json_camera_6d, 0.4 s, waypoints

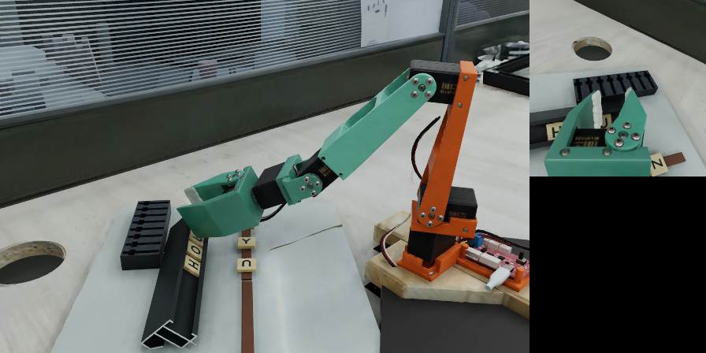R -67 33 499, -86 30 41, 21 -53 82, 21. Camera 298, -1 -91 -42
{"arm": {"position": [-0.067, 0.033, 0.499], "rotation": [-0.467, -0.793, -0.391, 0.211, -0.529, 0.822], "gripper": 0.021}}

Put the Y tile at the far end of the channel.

{"arm": {"position": [-0.063, 0.013, 0.491], "rotation": [-0.595, -0.655, -0.466, 0.103, -0.637, 0.764], "gripper": 0.021}}
